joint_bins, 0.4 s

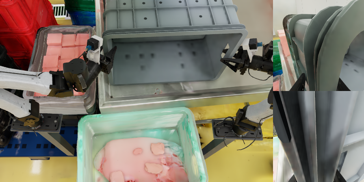R joints -19 79 47 -63 -83 -96, 245 -347 175, 31 94 -11, 95 -32 -1, 46. L joints -77 73 40 33 -51 -2, 208 116 255, 90 -44 0, -44 -90 1, 46. Camera -317 7 938, 45 0 -89, 3 -100 2

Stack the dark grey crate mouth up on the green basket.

128 130 129 125 128 124 0 128 128 128 128 127 128 0
